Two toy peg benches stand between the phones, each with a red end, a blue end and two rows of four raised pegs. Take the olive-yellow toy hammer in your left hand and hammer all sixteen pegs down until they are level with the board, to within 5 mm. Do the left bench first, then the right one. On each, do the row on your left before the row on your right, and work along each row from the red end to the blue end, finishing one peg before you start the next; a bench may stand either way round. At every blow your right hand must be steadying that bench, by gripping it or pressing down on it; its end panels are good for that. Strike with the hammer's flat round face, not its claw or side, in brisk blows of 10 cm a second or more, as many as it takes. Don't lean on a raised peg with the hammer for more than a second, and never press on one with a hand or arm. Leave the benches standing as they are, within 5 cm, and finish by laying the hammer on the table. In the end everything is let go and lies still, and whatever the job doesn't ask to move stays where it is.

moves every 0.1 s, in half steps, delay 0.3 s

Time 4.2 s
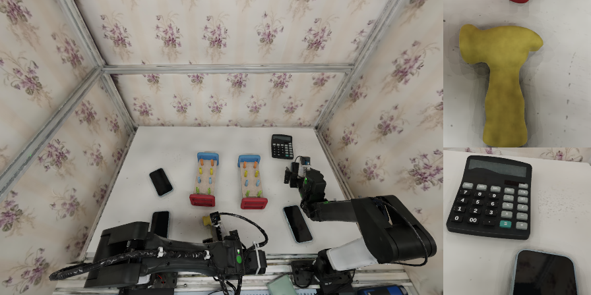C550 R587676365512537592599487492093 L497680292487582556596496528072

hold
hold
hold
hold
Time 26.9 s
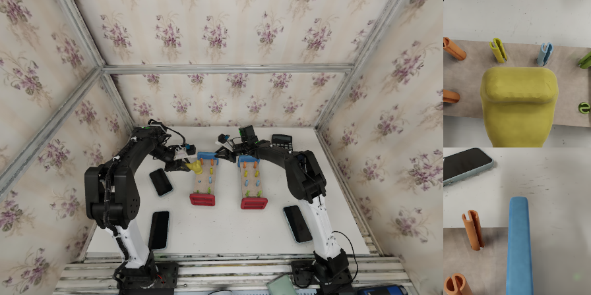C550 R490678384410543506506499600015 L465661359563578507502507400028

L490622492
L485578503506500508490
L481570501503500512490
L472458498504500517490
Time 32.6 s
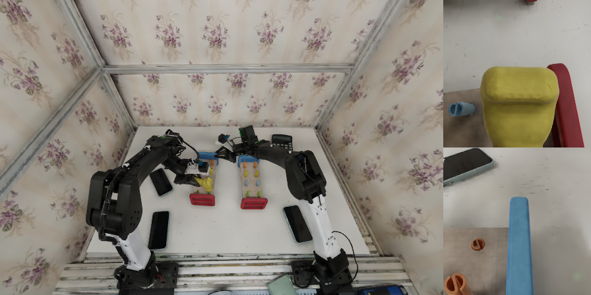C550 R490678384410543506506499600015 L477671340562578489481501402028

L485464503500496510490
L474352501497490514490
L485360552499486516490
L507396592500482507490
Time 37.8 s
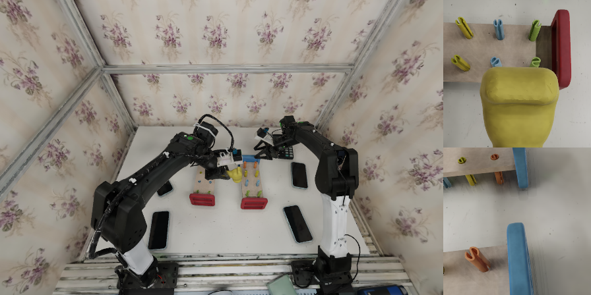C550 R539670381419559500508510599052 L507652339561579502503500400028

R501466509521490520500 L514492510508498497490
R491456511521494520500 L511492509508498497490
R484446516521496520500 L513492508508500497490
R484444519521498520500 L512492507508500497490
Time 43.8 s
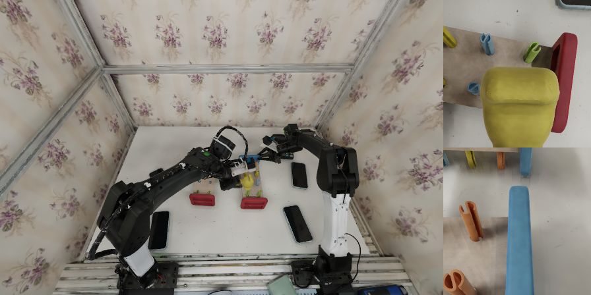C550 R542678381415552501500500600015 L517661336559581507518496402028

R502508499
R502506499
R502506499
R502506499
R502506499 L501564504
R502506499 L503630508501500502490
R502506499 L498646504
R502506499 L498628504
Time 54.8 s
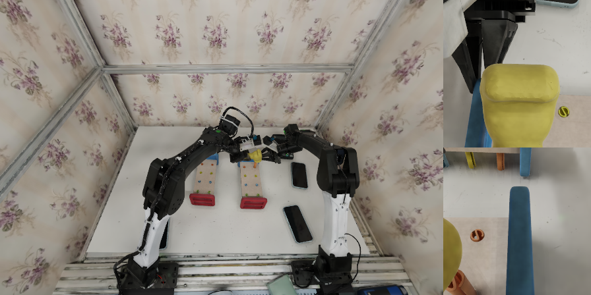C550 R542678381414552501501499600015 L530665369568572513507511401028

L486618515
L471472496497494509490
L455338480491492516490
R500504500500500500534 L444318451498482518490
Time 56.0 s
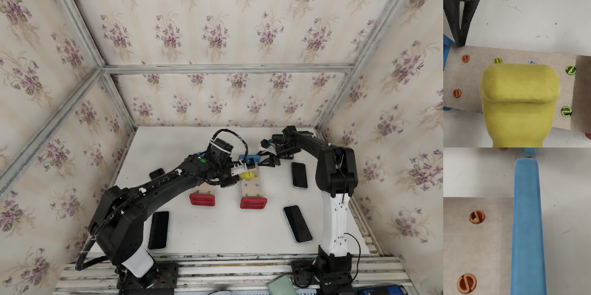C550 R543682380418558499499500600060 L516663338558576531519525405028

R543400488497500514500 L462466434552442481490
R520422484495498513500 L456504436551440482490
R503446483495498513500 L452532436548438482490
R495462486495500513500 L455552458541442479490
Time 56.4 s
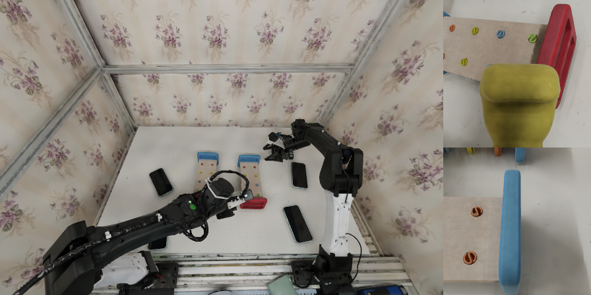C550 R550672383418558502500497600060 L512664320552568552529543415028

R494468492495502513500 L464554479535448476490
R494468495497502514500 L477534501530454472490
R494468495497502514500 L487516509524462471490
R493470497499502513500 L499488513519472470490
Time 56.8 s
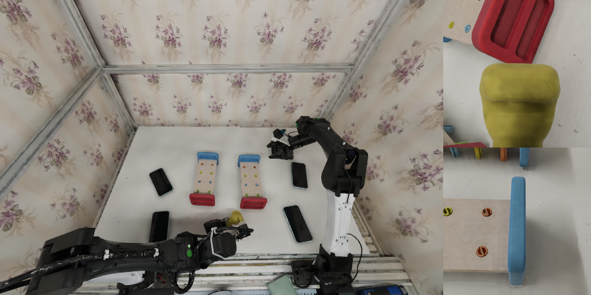C550 R553668382418558500499498600060 L505676303541558570538560429028

R496474501500502510500 L501476516512478472490
R498478501502502506500 L500474517510482479490
R499482503 L497480514509486484490
R502488503 L496482512508488487490
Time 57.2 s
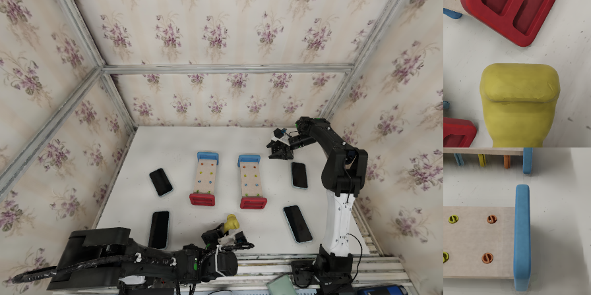C550 R552666381416554499499501600060 L503683302534550580549563440028

R502490503 L498484511507490488490
R501490502 L497488509506492491490
R501492502 L496494505504494495490
R500494500 L495498503
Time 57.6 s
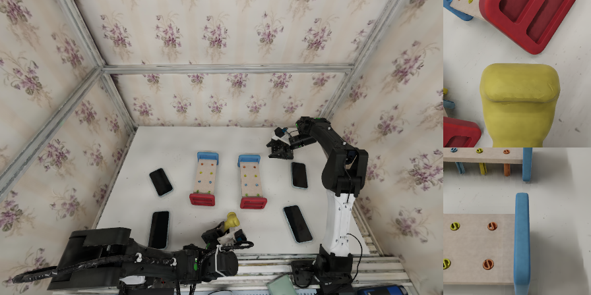C550 R552665381415553500500500600060 L503681303533546582555562443028

R500494500
R500494500
R500496500
hold
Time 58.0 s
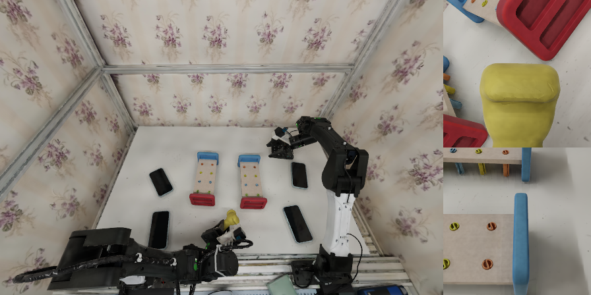C550 R552665381415553500500500600060 L503680304532544584558561446028

R500504500
R500506500
R500504500
R500504500
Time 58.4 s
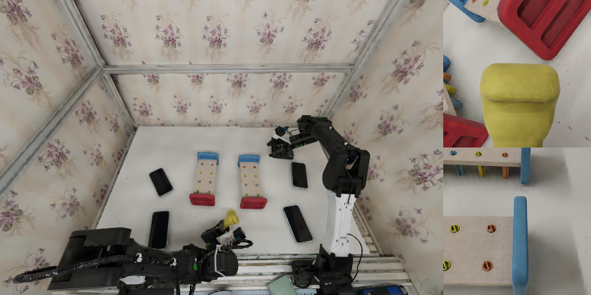C550 R552663381415553501500499600060 L503680304532544584558561446028

R500504500
R500504500
R500504500
R500504500 L500530507499510503490
R500504500 L500558517498518504490
R500504500 L502570521495522503490
R500504500 L516552520495522496490
R502504499 L538514510497522485490
R502504499 L541504503499520484490
R500504500 L529502497498516489490
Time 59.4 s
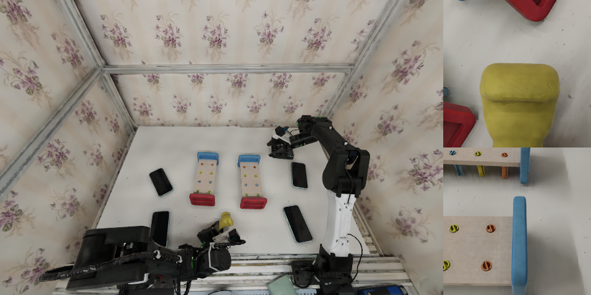C550 R552663381415553501500499600060 L498691307531548582550565443028

R500504500 L522500497497512495490
R500504500 L517498496495510496527
R502504499 L513496498496508498527
R502504499 L504488485496508498531
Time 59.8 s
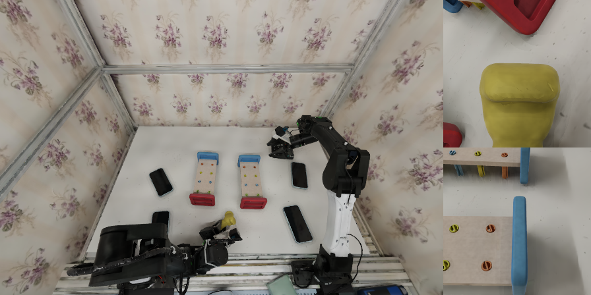C550 R552663381415553501500499600060 L501693308538545581551563441028

R502504499 L496476473498506497509
L484458455
L476446444
L467438448
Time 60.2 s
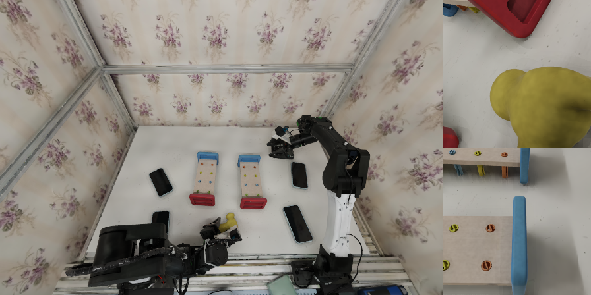C550 R552663381415553501500499600060 L501692307540546579549562439061

L457440454497492507500
L459436468498490511500
L462426473500490510500
L461434485501490512500
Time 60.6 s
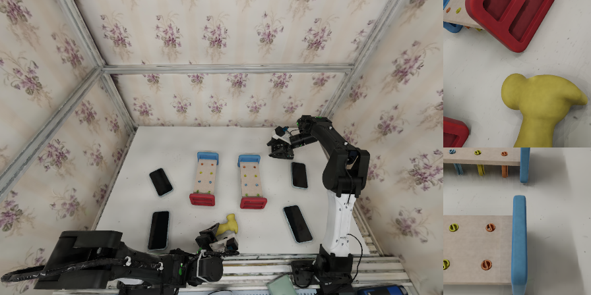C550 R552664381415553501500499600060 L499681296547544577549559436061

L463444492502492513500
L468466500503492512500
L478480503503494508500
L485488503502496503500
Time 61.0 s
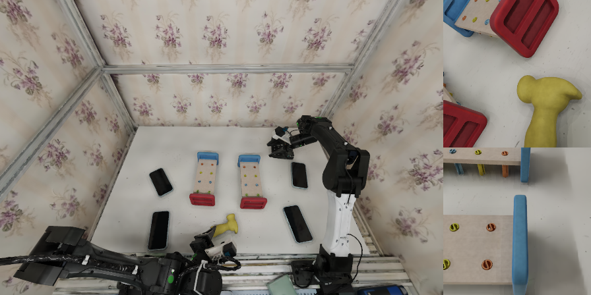C550 R552664381415553500500499600060 L497670292545545577550559436061

L492486503
L498484501
L501484502
L503484501
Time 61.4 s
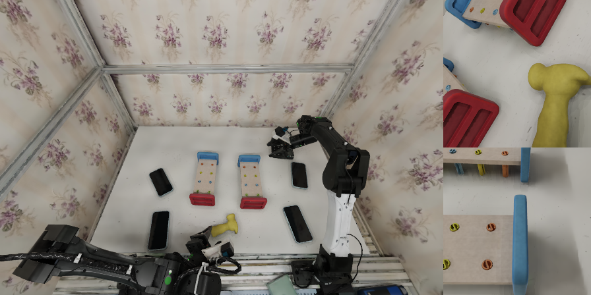C550 R552664381415553500500499600060 L494670292542547578548562437061

L503486501
L503490501
L501496502
hold
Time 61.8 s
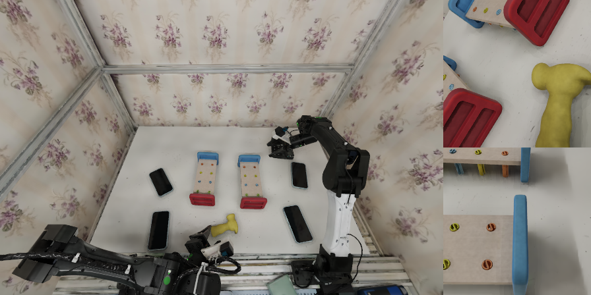C550 R552664381415553500500499600060 L494668292542546578549562438061

hold
hold
hold
hold
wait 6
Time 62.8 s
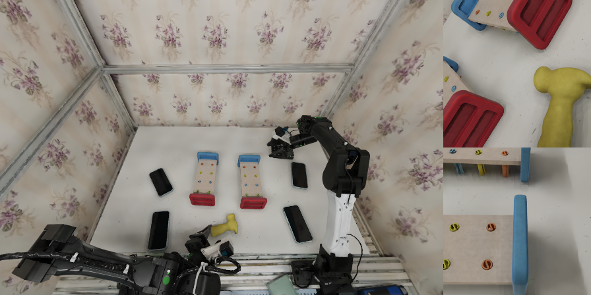C550 R552664381415553500500499600060 L494667292542546579549561438061

hold
hold
hold
hold
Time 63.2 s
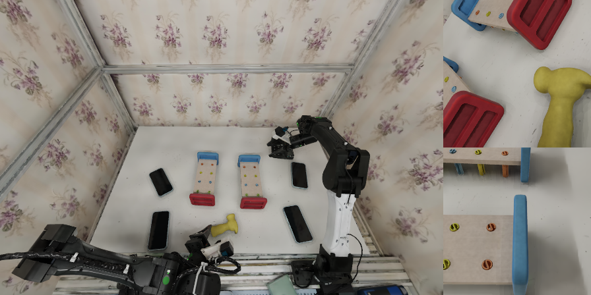C550 R552664381415553500500499600060 L494667292542546579549561438061

done
